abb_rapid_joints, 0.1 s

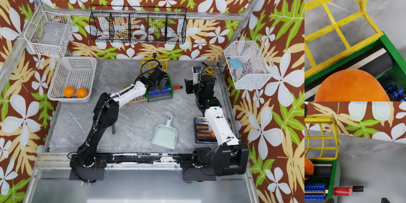R joints 4 69 52 -9 -6 -3, 393 -254 245, 88 18 -43, 20 -98 0, 48. L joints -44 133 115 -31 -17 -19, 470 -83 119, 66 -23 -72, -34 -94 0, 65. Camera -161 -26 981, 49 -2 -87, 0 -100 2
T_ROB_R: MoveAbsJ [4.1,69.4,52.5,-9.0,-6.4,-3.1], vmax, fine, tool0;
T_ROB_R: g_MoveTo 47.5;
T_ROB_L: MoveAbsJ [-43.6,132.9,115.1,-30.5,-16.9,-19.2], vmax, fine, tool0;
T_ROB_L: g_MoveTo 65.0;

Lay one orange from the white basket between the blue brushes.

T_ROB_R: MoveAbsJ [4.1,69.4,52.4,-9.0,-6.3,-3.1], vmax, fine, tool0;
T_ROB_R: g_MoveTo 48.2;
T_ROB_L: MoveAbsJ [-43.6,132.9,115.4,-30.6,-16.8,-19.2], vmax, fine, tool0;
T_ROB_L: g_MoveTo 60.1;
